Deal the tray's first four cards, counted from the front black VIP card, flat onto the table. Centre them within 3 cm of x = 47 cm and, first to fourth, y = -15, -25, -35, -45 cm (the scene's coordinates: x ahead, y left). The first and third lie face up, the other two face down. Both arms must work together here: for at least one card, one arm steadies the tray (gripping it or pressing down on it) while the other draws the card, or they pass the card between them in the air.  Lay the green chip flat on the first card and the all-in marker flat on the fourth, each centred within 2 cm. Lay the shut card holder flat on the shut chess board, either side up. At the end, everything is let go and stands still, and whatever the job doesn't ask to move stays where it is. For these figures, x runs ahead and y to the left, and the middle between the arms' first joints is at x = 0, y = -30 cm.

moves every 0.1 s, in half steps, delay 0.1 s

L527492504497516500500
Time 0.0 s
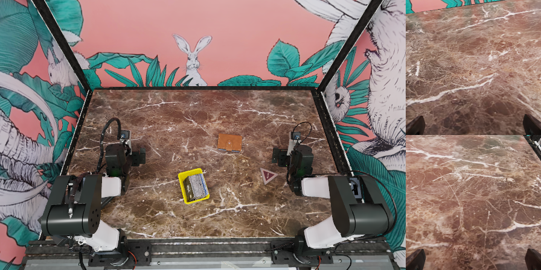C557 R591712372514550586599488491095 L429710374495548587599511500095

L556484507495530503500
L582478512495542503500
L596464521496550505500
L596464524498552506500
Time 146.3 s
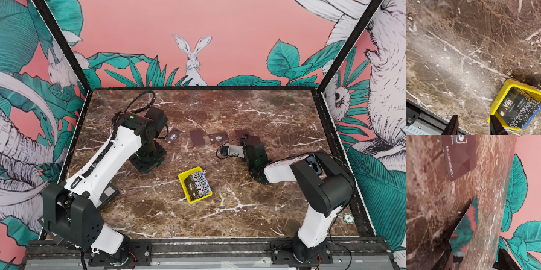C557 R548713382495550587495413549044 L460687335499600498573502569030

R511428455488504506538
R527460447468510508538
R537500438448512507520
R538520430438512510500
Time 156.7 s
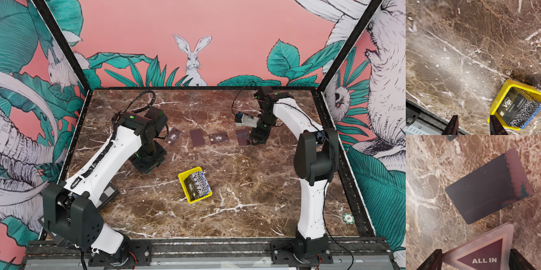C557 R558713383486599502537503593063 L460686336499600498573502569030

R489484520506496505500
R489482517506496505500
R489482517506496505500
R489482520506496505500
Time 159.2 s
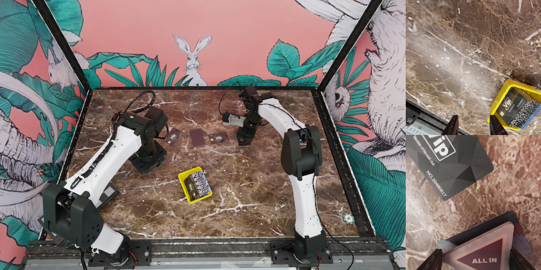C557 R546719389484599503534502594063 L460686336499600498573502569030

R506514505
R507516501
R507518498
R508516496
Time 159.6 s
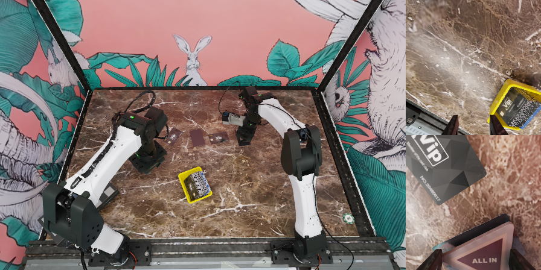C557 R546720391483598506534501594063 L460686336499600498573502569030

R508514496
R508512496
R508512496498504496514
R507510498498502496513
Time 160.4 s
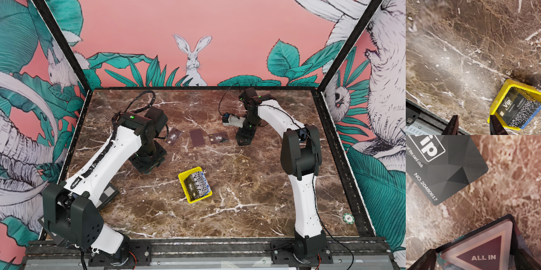C557 R546722390484599505536501593075 L460686336499600498573502569030

hold
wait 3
R500468500
R500438500
R522432482504514501481
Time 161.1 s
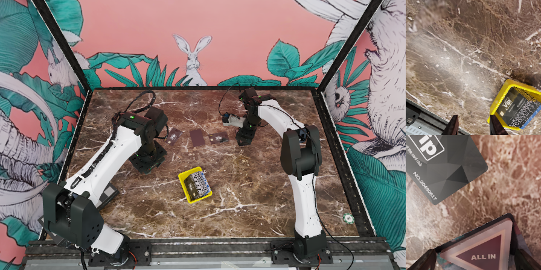C557 R547721390485599504536501593075 L460686336499600498573502569030

R543440465509526502481
R560454441509538502490
R563444453520544503500
R561440475529546505500
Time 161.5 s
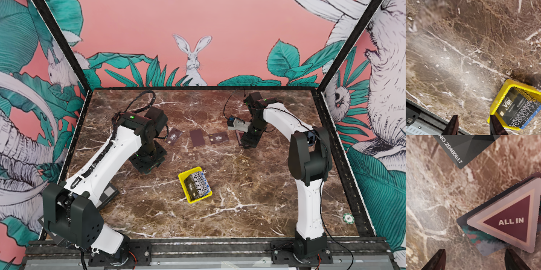C557 R552718380487599502545504589056 L460686336499600498573502569030

R557446477532546505500
R556454478530546504500
R557460474529546503500
R558460475529546503500
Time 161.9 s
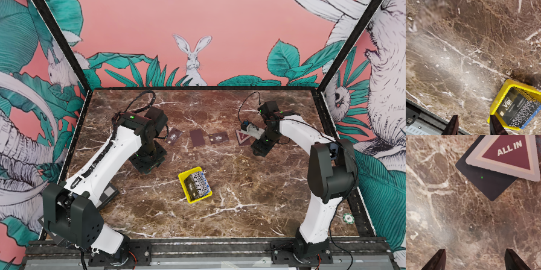C557 R562715370489599512564498577056 L460686336499600498573502569030

R560460474530546504500
R561460472530546504500
R561462472529546503500
R561464472529546503500
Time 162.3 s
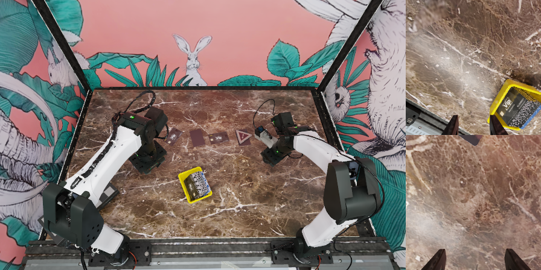C557 R572714360493597522579492560056 L460686336499600498573502569030

R562466470526546503500
R565468467526548503500
R565470467527546501500
R563472463527546501500
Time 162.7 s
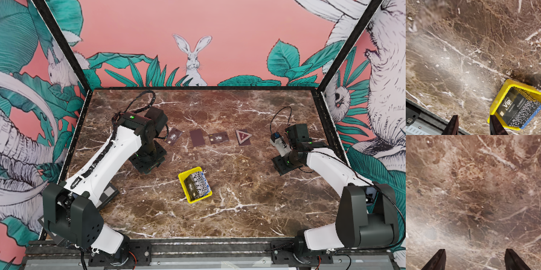C557 R582712351499595530591489540056 L460686336499600498573502569030

R563472463526546500500
R564472465526546500500
R564474465526546500500
R565476460523544500500
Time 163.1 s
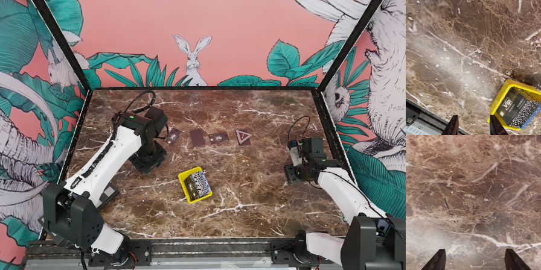C557 R591711342506593536598487517056 L460686336499600498573502569030

R565478460523544500500
R565478457523544500500
R564482452520542501500
R564484449518542499500
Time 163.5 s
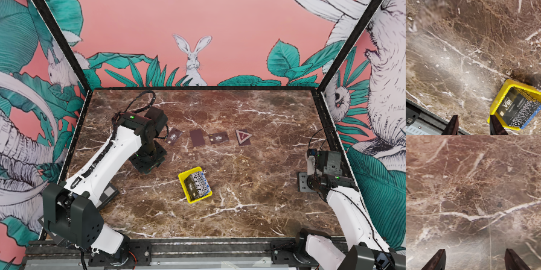C557 R602710333515590542599487492056 L460686336499600498573502569030

R561486449518540499500
R558490447517538501500
R555490447517538501500
R554488449517536501500
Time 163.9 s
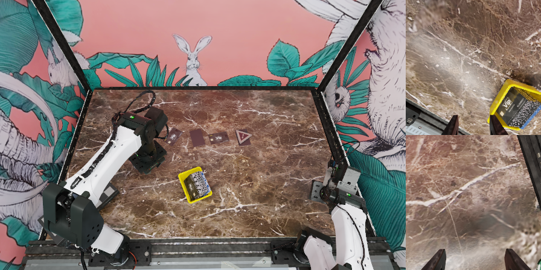C557 R613709323526587543593488466056 L460686336499600498573502569030

R553488450517532501500
R554490451518530499500
R553492453517528498500
R532490477514514498500
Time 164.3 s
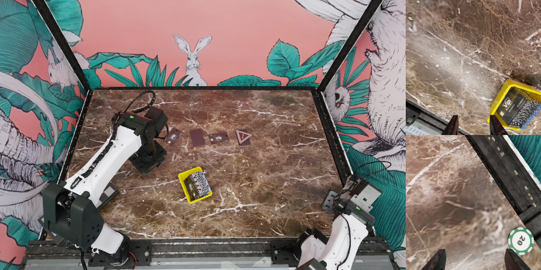C557 R623709312536585539582492443056 L460686336499600498573502569030

R531488484514512496500
R531486487515510494500
R539486480515514494500
R532484492513508490500
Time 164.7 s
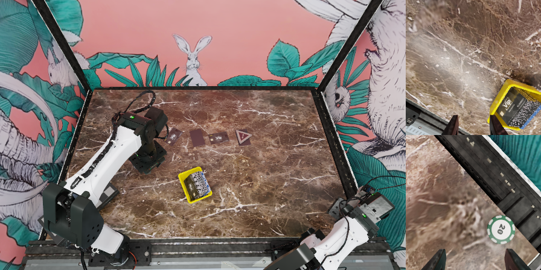C557 R628710305539584537573496432056 L460686336499600498573502569030

R530482501514504488500
R529486503512504489500
R530486498512506489500
R530486498512504489500
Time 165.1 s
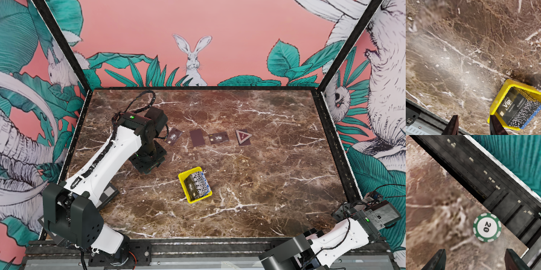C557 R630711302541584537568498427056 L460686336499600498573502569030

R528486500512504489500
R530484501510502488500
R529484503509502489500
R527484501509502489500
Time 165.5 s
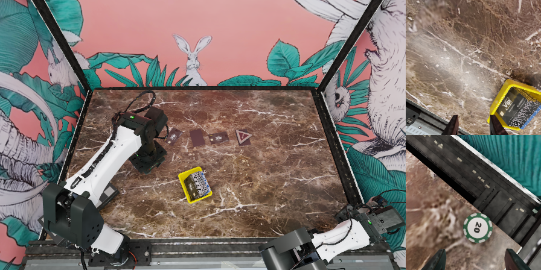C557 R633712300543583536564500423056 L460686336499600498573502569030

R523482506507500488500
R520480511508496486500
R517480511507496488500
R515482510507496488500
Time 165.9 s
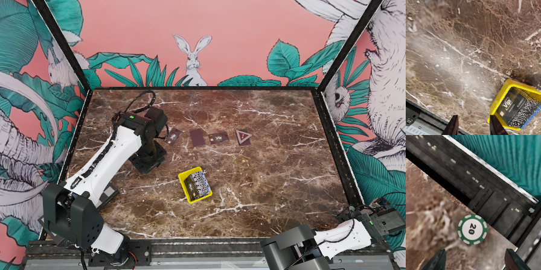C557 R634712299543583536563501422056 L460686336499600498573502569030

R515482510507496488500
R514486508506496489500
R509488508503496493500
R506492505
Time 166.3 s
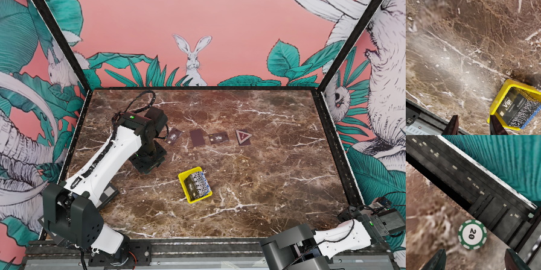C557 R635711300545581538564501423056 L460686336499600498573502569030

R503494503
hold
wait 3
R505518507
R508532512
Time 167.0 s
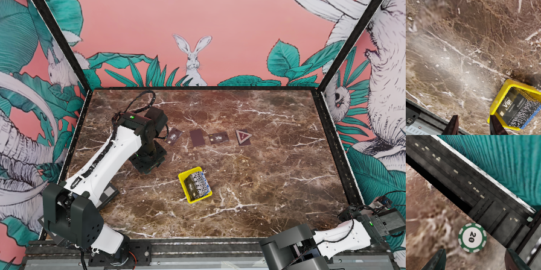C557 R636710300546580539564500424056 L460686336499600498573502569030

R510544513
R508544512499500502500
R514532508
R517520508
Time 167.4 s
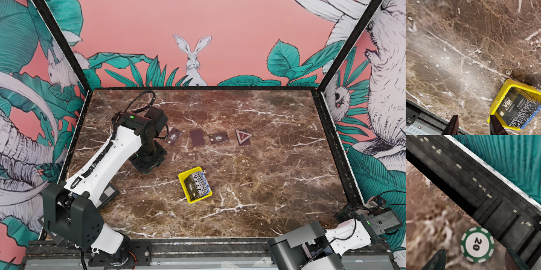C557 R636716302544581540566501425056 L460686336499600498573502569030

R513516506499504494500
R509520502
R505524497
R504522495
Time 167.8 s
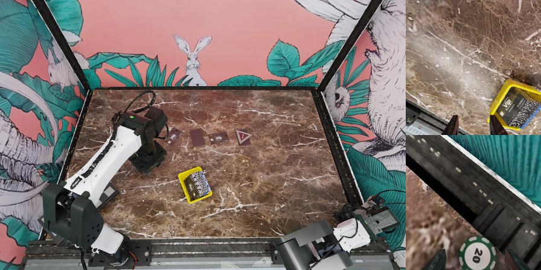C557 R637719304545579541566500425056 L460686336499600498573502569030

R504518495
R503516497
R501514496
R499512494
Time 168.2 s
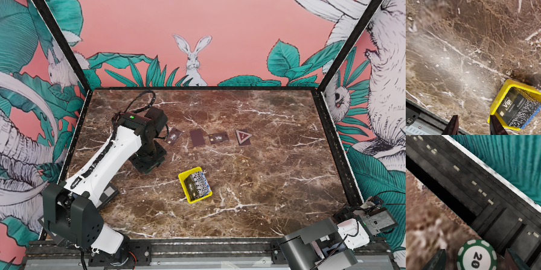C557 R638720304546579541566500425056 L460686336499600498573502569030

R499510494
R497510495
R497510495
R497512495497504503500
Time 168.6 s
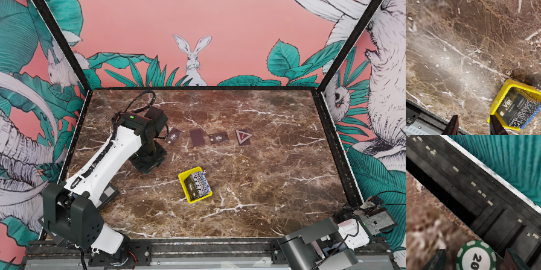C557 R638721304547579541566500425056 L460686336499600498573502569030

R497510495
R498506496
hold
R498502499
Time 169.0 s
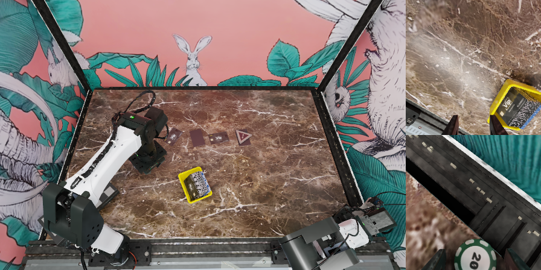C557 R638721303546579540565500424056 L460686336499600498573502569030

R498502499
R498502499
R498502499
R498502499
R497504497
R498502499
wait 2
R498504499499500502476
